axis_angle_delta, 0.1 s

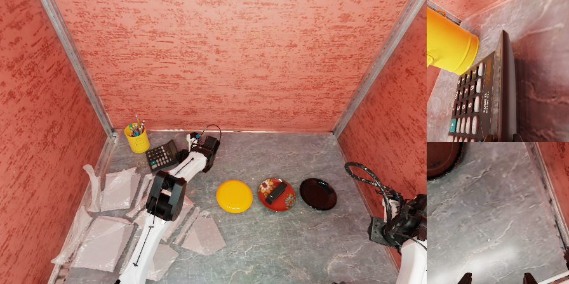R 174 -439 181, 35 -21 -91, -35 -93 8, 40. L 567 211 36, 51 73 -45, 32 -65 -69, 15. Camera -64 66 870, 65 -1 -76, 0 -100 2

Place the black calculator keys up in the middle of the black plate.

right rotation: 0.68 0.59 0.44 0.1; gripper: 4.0
left position: -0.8 -0.6 1.2; rotation: -0.63 0.72 -0.28 0.5; gripper: 0.0
